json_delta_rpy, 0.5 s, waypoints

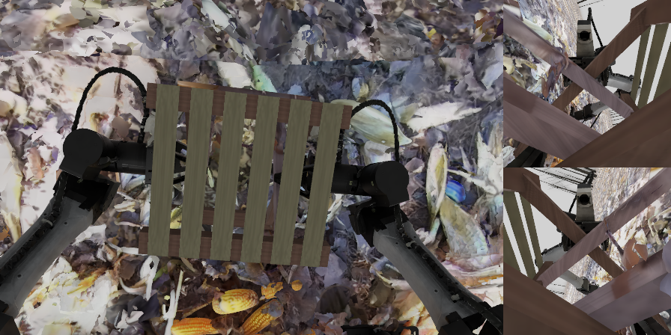R 398 -106 226, 8 100 0, 28 -2 -96, 77. L 412 31 231, -10 -99 0, -30 3 95, 75. Camera 356 -3 823, 9 -9 -99, 0 -100 9

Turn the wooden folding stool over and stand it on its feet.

{"right": {"position": {"x": -7.2, "y": 6.9, "z": -30.8}, "rotation": {"roll": 3.6, "pitch": 5.2, "yaw": 0.4}, "grip": 0.76}, "left": {"position": {"x": -3.3, "y": -3.7, "z": -33.0}, "rotation": {"roll": -1.6, "pitch": 6.7, "yaw": 0.8}, "grip": 0.75}}
